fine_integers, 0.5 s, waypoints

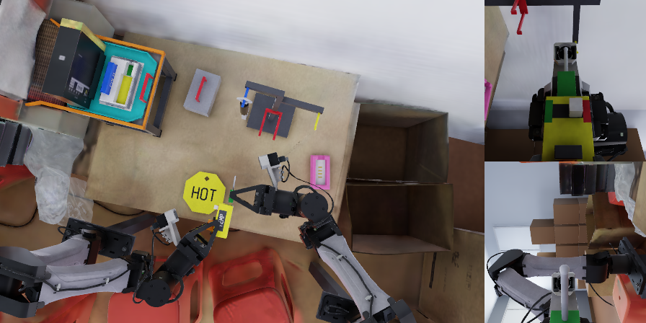R 255 35 228, -12 99 -2, -1 -2 -100, 15. L 175 62 229, 89 -45 0, 0 0 100, 30. Camera 290 26 1010, 6 2 -100, 28 -96 0
25482,3550,22807,-15911,-842,1063,1499,17476,6238,22890,13978,8639,8614,2984

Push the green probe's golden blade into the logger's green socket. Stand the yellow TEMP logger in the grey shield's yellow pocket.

24722,3589,22673,-16011,-868,1199,0,17663,6314,23004,13943,8633,8576,0
